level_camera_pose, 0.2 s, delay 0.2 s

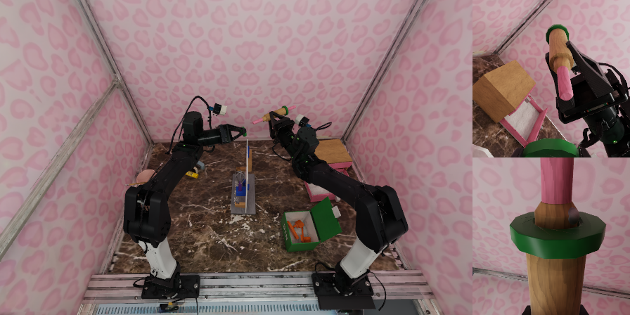R 127 500 612, -43 -17 89, -4 98 17, 27. L 10 524 559, 95 7 31, 25 -75 -61, 37. Camera 873, -1 77 64, 100 2 0
R532625403457483589496598517027 L502631390595507531525425439037

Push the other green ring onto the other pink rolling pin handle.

R532625403457483589496598517017 L505626391594504535525424440027
